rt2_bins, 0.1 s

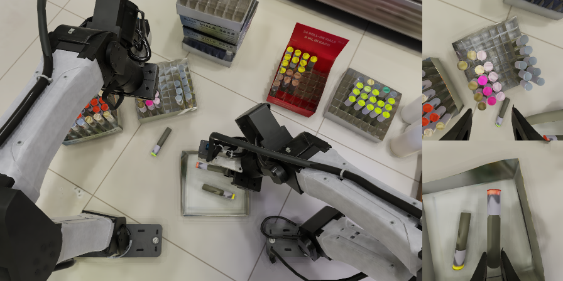R 150 -35 46, 6 47 -88, 98 -20 -4, 13. L 312 149 141, 29 -9 -95, -18 -98 4, 43. Camera 4 1 710, 31 1 -95, 0 -100 -1

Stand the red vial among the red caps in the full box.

0 136 131 133 141 127 124 235 126 121 134 116 133 130 133
